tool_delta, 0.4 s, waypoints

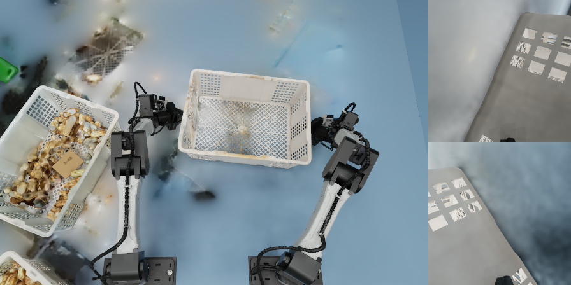R 367 1020 467, -58 60 55, 28 78 -56, 0. L -102 1016 520, 82 42 38, 28 -88 38, 0. Camera 1059, 1 93 36, 100 -1 0

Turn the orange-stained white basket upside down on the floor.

R467485521504488501500 L466514525498488503500
